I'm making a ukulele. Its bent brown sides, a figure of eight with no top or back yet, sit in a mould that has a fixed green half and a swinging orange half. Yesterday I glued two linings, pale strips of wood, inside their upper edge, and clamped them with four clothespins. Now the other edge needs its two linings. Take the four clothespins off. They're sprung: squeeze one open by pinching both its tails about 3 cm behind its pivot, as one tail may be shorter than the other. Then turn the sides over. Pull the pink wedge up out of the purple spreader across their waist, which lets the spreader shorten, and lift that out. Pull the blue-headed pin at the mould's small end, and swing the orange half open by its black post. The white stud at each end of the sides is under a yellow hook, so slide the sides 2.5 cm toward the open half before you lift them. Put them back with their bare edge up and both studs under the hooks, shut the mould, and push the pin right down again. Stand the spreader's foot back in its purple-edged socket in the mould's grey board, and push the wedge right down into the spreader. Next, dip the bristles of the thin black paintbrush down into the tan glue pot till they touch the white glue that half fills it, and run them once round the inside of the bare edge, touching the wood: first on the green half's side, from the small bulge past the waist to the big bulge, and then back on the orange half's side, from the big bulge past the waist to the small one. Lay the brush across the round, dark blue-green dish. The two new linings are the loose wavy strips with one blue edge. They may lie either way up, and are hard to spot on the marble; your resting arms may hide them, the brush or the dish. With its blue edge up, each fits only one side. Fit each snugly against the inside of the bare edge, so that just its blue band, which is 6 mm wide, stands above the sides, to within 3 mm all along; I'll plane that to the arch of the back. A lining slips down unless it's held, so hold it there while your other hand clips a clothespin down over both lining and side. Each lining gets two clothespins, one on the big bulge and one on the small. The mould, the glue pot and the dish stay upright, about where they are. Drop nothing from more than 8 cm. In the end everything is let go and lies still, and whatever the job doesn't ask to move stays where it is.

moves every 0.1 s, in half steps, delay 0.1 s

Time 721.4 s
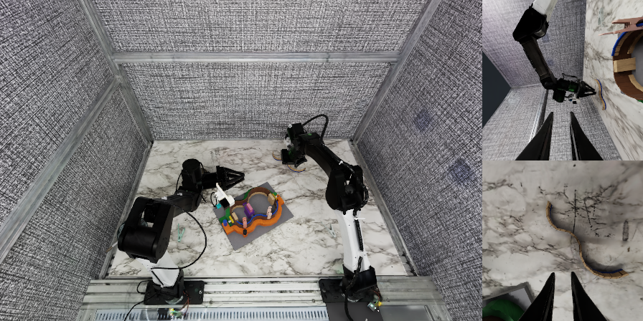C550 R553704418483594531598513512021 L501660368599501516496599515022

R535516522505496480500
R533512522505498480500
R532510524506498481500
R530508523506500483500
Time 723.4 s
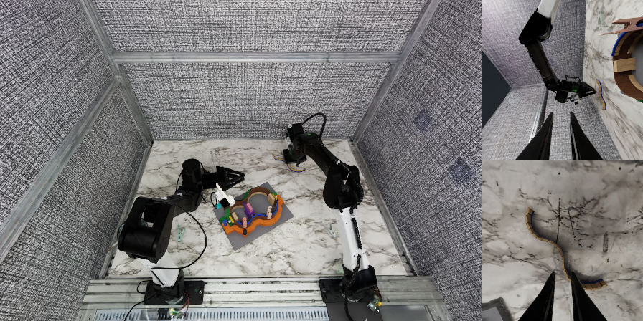C550 R559707421494594533599500516021 L501660368599501516496599515022

R498496499
hold
R499508504
R497518508
R497528509
R498538512
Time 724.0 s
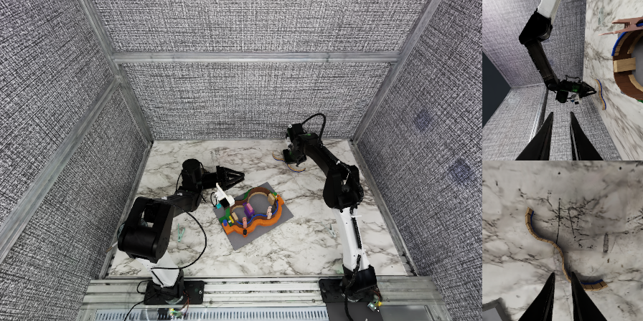C550 R559707422494594535599500516021 L501660368599501516496599515022

R498546512
R498548512496502501500
R499534510
R499516510
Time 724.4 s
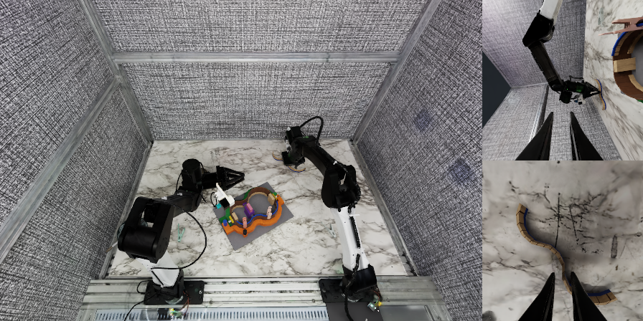C550 R559714423495595532599500516021 L501660368599501516496599515022

R499500510
R498492512
R498492512
R498492512
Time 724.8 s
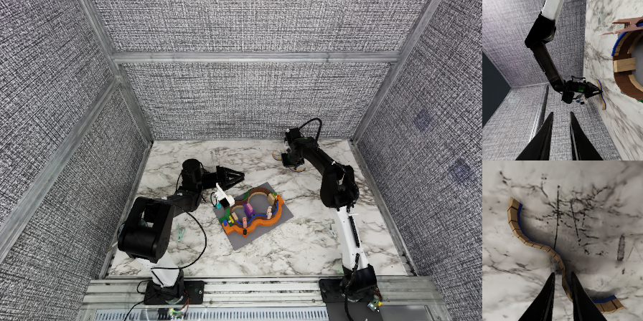C550 R558715423495595532599500516021 L501660368599501516496599515022

R499496508501500503478
R500504500499500502478
R501510496497500501492
R504510495
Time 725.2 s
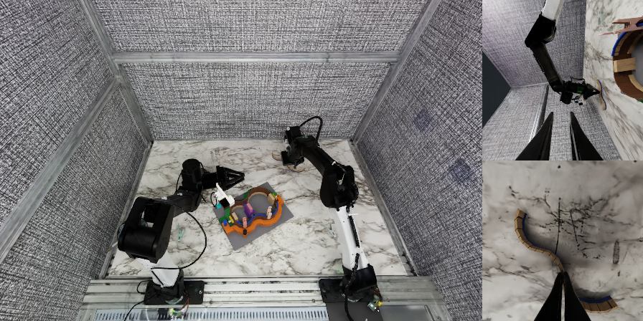C550 R558713425494594534599500516002 L501660368599501516496599515022

R504508495
R504508495
R504474495
R504438495
R504440495
R501450498
R501478490
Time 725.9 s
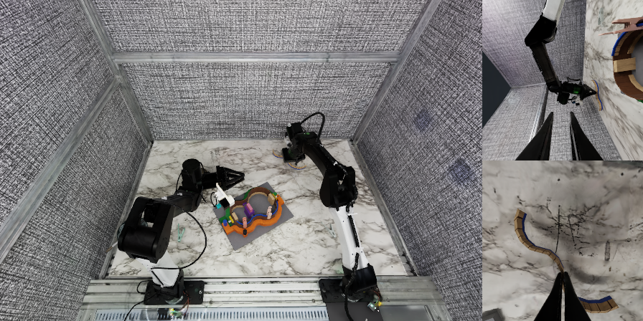C550 R558707426494594535599501516002 L501660368599501516496599515022

R501488490
R499486496
R499484497
R497484501
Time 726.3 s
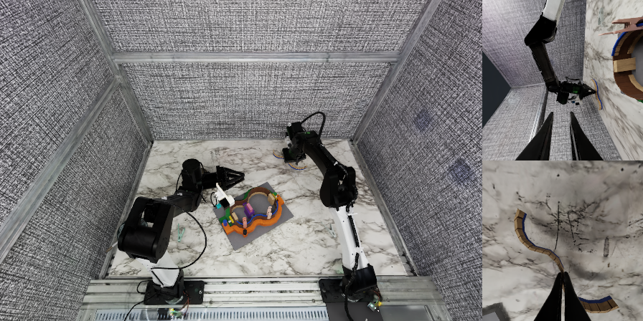C550 R559708424494595532599501516002 L501660368599501516496599515022

R499484504
R499484504
R499490504
R497494501
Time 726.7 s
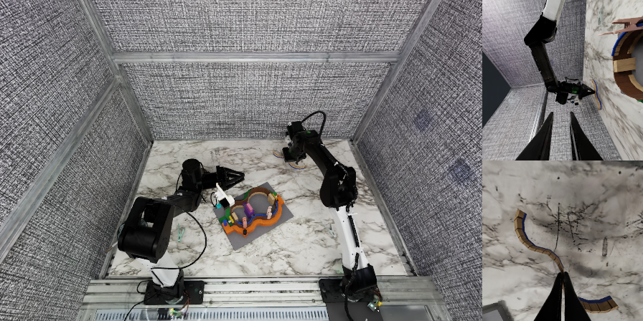C550 R559706424494594533599501516002 L501660368599501516496599515022

R497494501
R497494501
hold
hold
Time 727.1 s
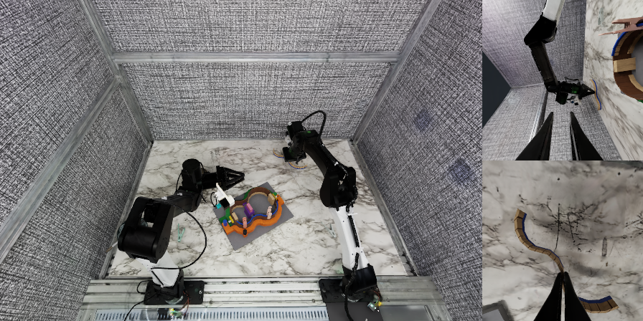C550 R559706424494594533599501516002 L501660368599501516496599515022

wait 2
R482484483497508514498
R467472467495514528498
R453460452490522541498
R447440450490524547498
R442428455491526550498
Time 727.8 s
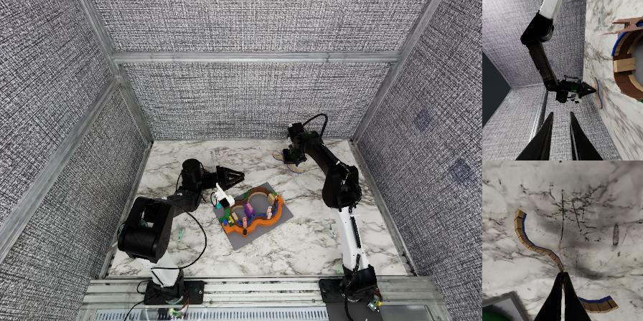C550 R555704418484595527599515506002 L501660368599501516496599515022

R438432453489526551498
R437440444482526551498
R436446440479526550498
R437446438475524548498
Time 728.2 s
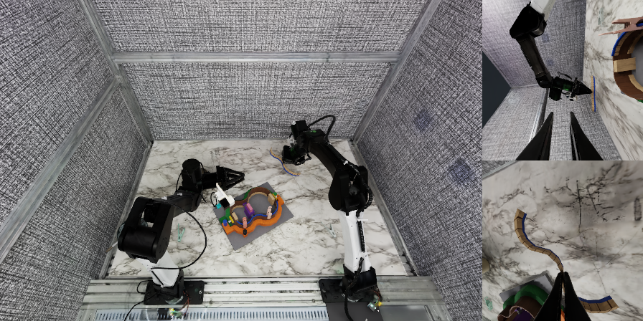C550 R547695410466591524593537491002 L501660368599501516496599515022

R439442437475524548498
R442440436473522548498
R443440432469522547498
R444438434469520547498
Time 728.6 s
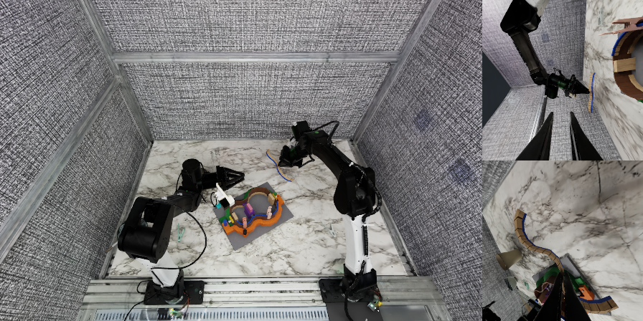C550 R540688401450585517581553475002 L501660368599501516496599515022

R445438432465520545498
R447440427464518545498
R449438427462516544498
R450438424460514543498
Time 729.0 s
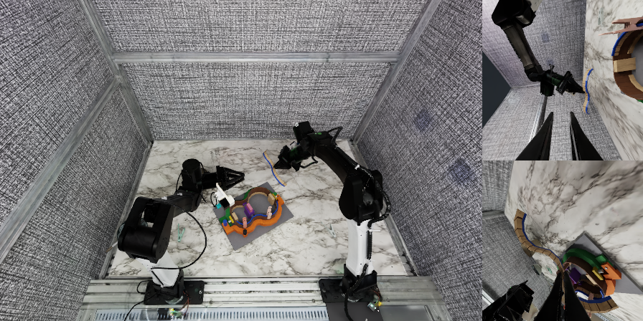C550 R533680392435575509566562457002 L501660368599501516496599515022

R452436424459512541498
R455438423457512540498
R457438422455510539498
R460438421452508536498
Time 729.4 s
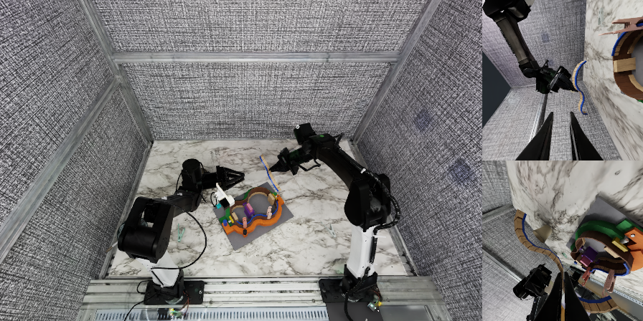C550 R527672382423564500551562440002 L501660368599501516496599515022

R461436421452506536498
R462436419450504536498
R465438416447504532498
R467436417447502532498
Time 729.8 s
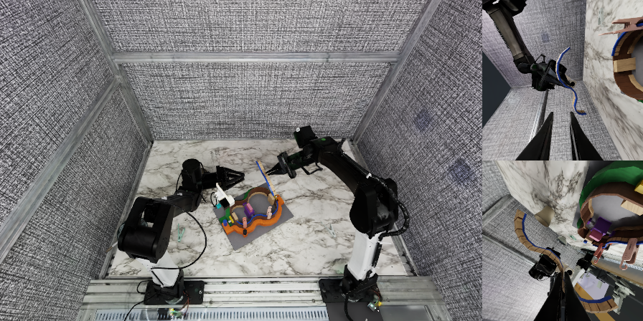C550 R522664372414550490539552424002 L501660368599501516496599515022

R471436418447500532498
R480452440462498525498
R487468464475498517498
R493484483488498511498
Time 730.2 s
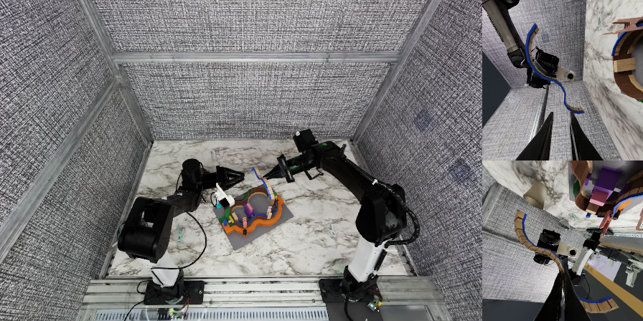C550 R519656363409538483533540415002 L501660368599501516496599515022

R496492486494498506498
R498494487496498505498
R498496487496496505498
R498496487496496505498
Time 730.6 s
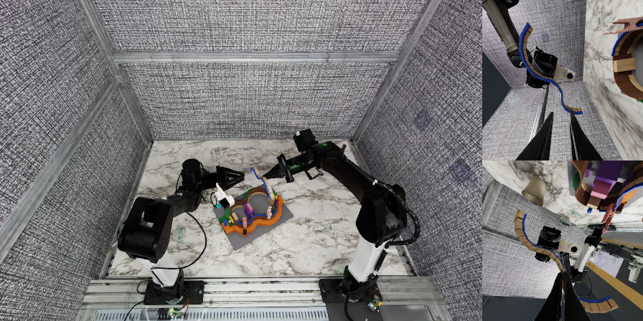C550 R519656363408536482532539414002 L501660368599501516496599515022

R499496491
R501498492
R501498496
hold
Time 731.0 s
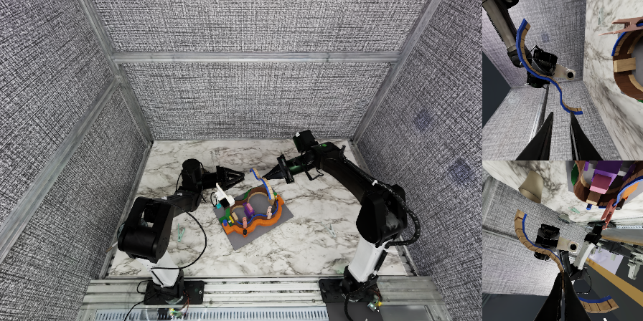C550 R518655362408534480533538413002 L501660368599501516496599515022

hold
hold
hold
hold
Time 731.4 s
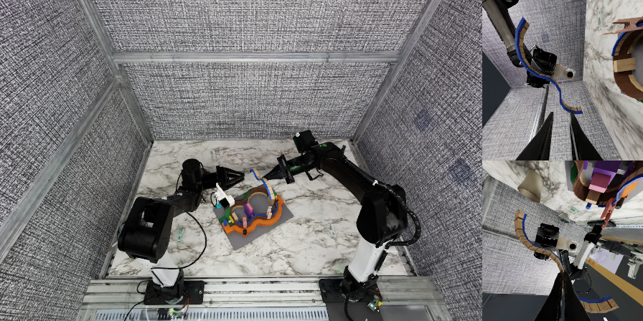C550 R518655361408534480533538413002 L501660368599501516496599515022

hold
L518498504499500497500
L530498506
L537496509500500494500
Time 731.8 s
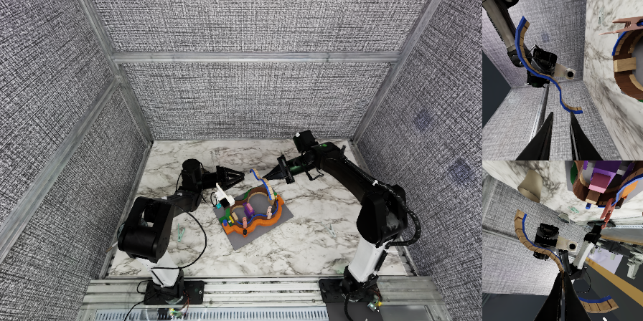C550 R518655361408534480533538414002 L502660368599501517497599515022

L535494508
L531492509
L525490507
L525488507
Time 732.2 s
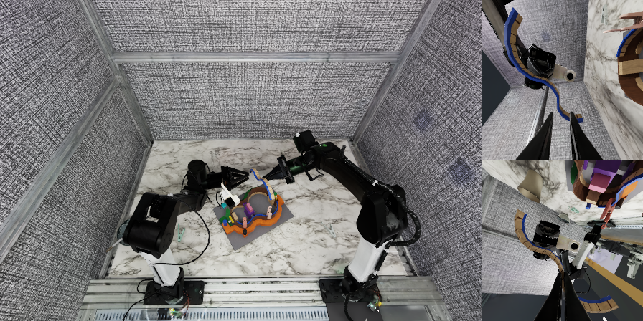C550 R518655361408534480533538414002 L506661369599499516498599515022

L524492504
L523496506
L523498506
L520498505
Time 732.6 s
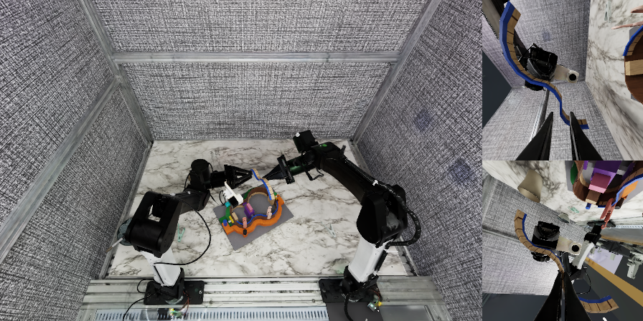C550 R518655361408534480533538414002 L509660370599499516499599516022

L514498503
L508498501
L508498501
L508498501
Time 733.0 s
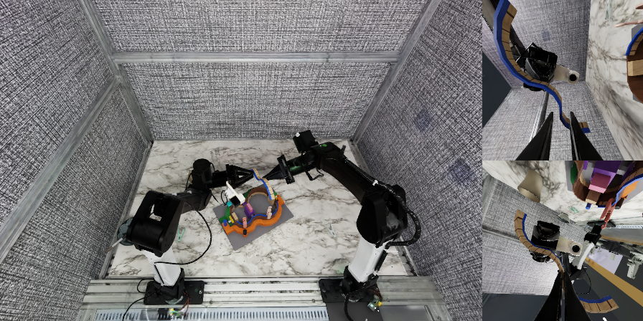C550 R518655361408534480533538414002 L510660370599499517499599516022

L506500500
L506500500498502499478
L504502501498502499478
L502500501498502499492
hold
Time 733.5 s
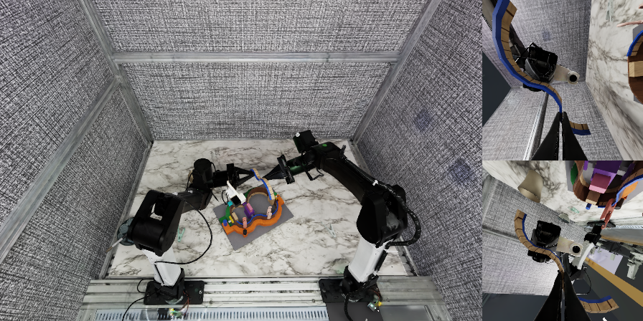C550 R519655362408534480533538414002 L510660371599498516499599515003

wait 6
L500500500500500500514
L500500500500500500509
L500500500500500500506
hold
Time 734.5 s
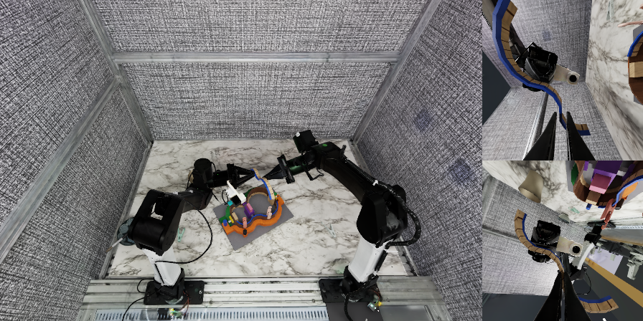C550 R519655362408534480533538414002 L511660371599498516499599514012

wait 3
L501500496
L504500495
L505500491
L505498491
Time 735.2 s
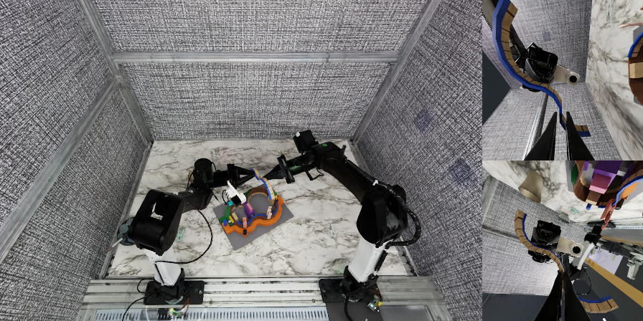C550 R519655362408534480533538414002 L511660370599498515499599514012

L503500492
L499500496
L498500495
L497500497
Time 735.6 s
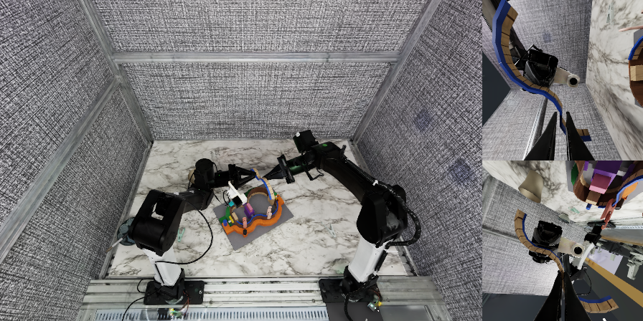C550 R519655362408534480533538414002 L512660370599498515499599514012

L497500497
L497500497
L498498495502498501488
L498496495502498501488
L497498497
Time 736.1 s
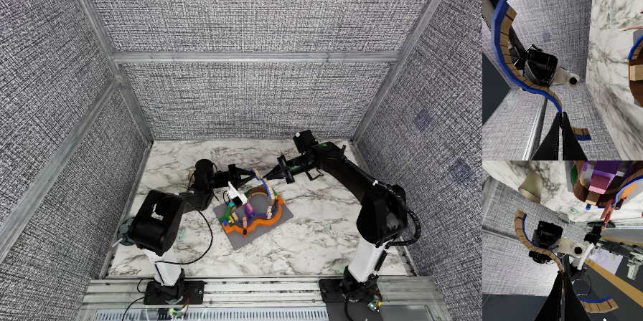C550 R518655361408535480533538414002 L512660369599498516499599514003

hold
hold
hold
hold
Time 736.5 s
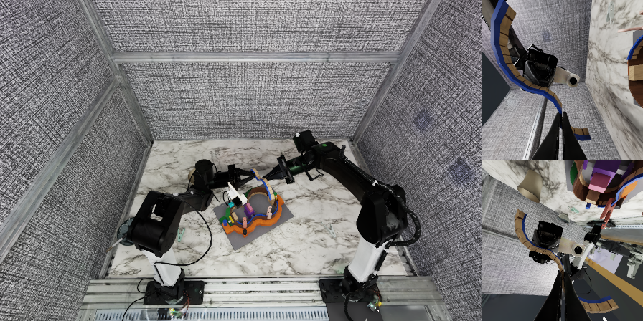C550 R518655361408534480533538414002 L512660369599499516499599514003

hold
hold
R500500500503500499522
R500500500503500499522
R500500500503502499516
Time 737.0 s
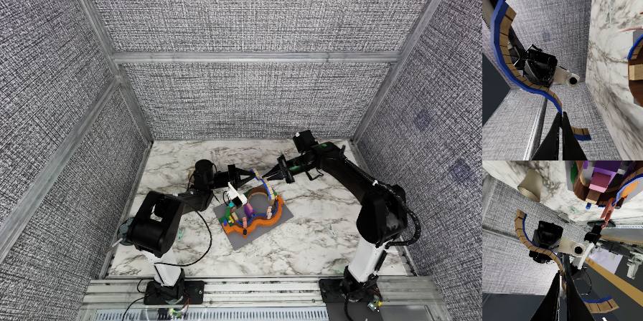C550 R518655361408534480533539414022 L512660369599499516499599515003

hold
hold
R503504497
R504504495
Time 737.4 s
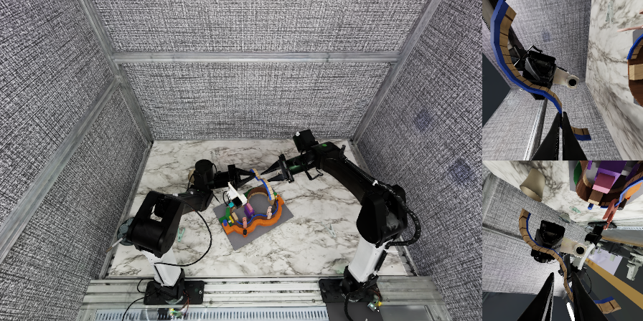C550 R518655362408534481533540414023 L512660369599499516499599515003

R504504495
R523494500
R540484505
R554480508
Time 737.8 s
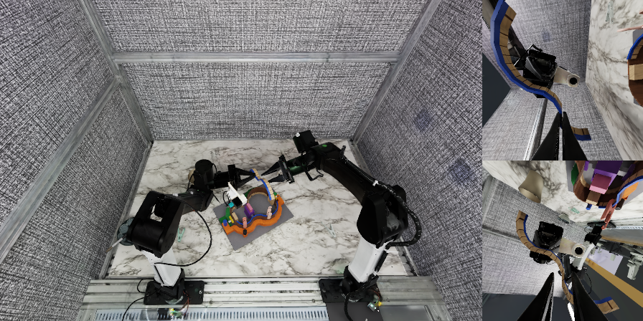C550 R520655361408535480533537413023 L512660369599499516499599515003

R563476513
R566506506511494491527 L502506507484496503498
R564538499517490482527 L504514514469490504498
R562568492522484472514 L506518521455486508498
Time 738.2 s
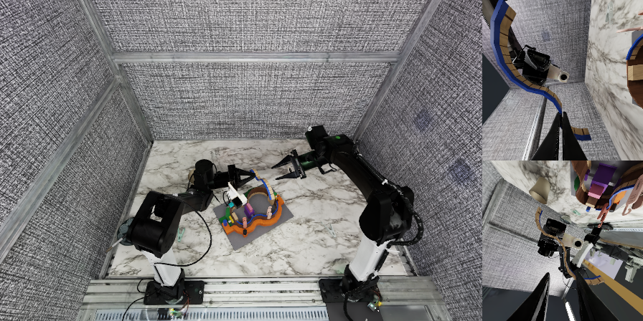C550 R530652364409538485533544416049 L511661370598501518497599510003

R560582491529482465500 L509520524451482508498
R561588489532478462500 L509520524447480512498
R564594486531476460500 L507522523447480513498
R567590483531472460500 L505526523446478515498
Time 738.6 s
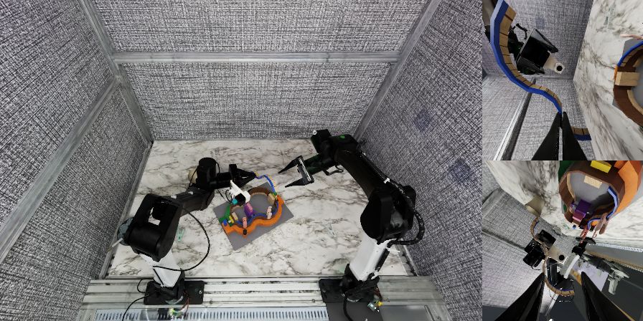C550 R538662362418555485547550427049 L512664373596511525492599485003

R570582482533470460500 L504530520446478515498
R572574480533468460500 L501534515445478517498
R575568479531466460500 L500532513447478518498
R577564480530462462500 L497530508449476520498
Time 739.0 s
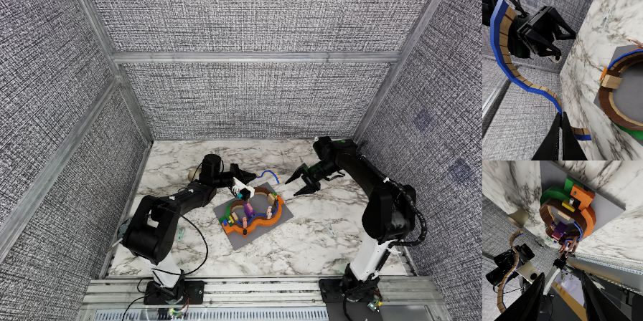C550 R547674360432572484564549441049 L513670375592526530487590459003

R577564480528460461500 L496528505449476520498
R579564479524456462500 L494528500450476523498
R579562479522456461500 L492530499450476523498
R581558479519454462500 L489532494451476525498
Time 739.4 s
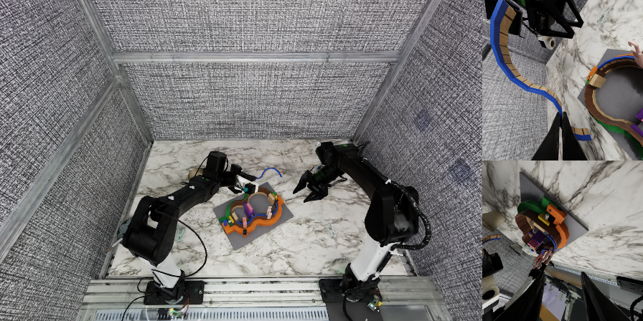C550 R557684357449584483582541460049 L512674376584544532484577438003

R582556477517452463500 L489534490450478527498
R582552477514450465500 L486538487452478530498
R582550477512448464500 L484544484451478532498
R582546475508448465500 L481552481450476536498
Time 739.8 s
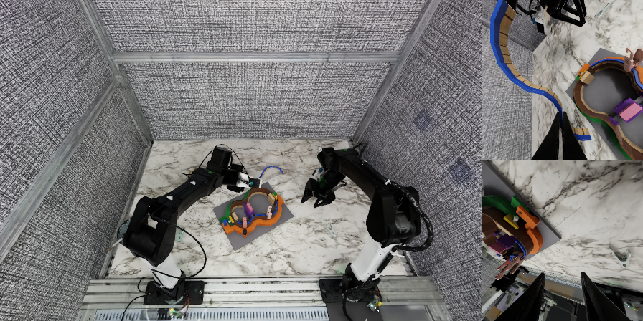C550 R568692353468593481594528481049 L511675375574559531484561422003

R582544475505448466500 L479558476447476537498
R582542475501446466500 L476556473448476539498
R582540475498446468500 L472550469450476540498
R581536475497446467500 L469546466454478541498
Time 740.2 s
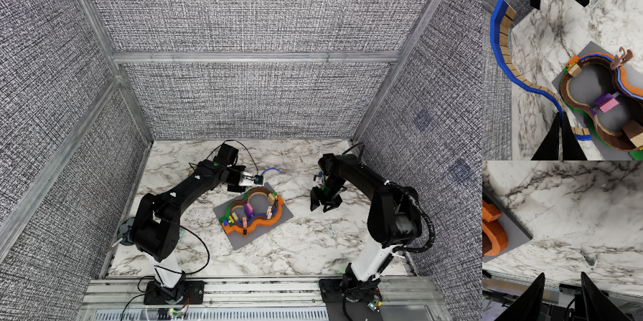C550 R579699350488597478599514504049 L508680373559577524485540410003

R581536473494446468500 L468544464455478544498
R560524478493460477500 L474538470466484533498
R540510488494472485500 L471534469465486534498
R523500495496484492500 L467532466464484538498
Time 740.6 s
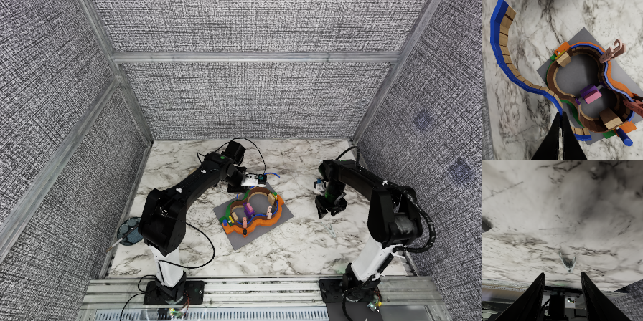C550 R587704347504597476597502523049 L504683369543589515488523403003

R516500495496490494500 L469534466466486537498
R513498492495494496500 L474540466471488535498
R511498491495496496500 L473542468475490530498
R510498491494496498500 L484540480483494519498
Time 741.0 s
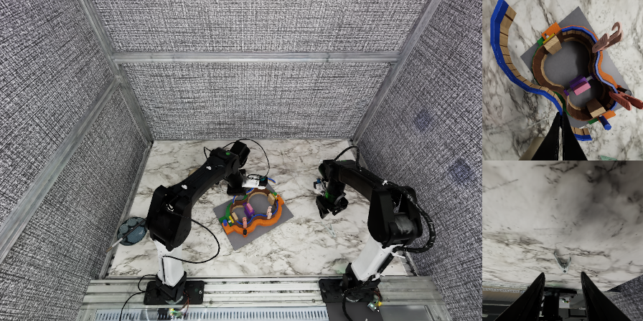C550 R588704348506597477596500526049 L501686365528596507492509401003

R505498491494498498500 L492534491488496511498
R503500491 L498532495492500506498
R500500494 L499538496492500504498
R499500496 L499544496492502504498
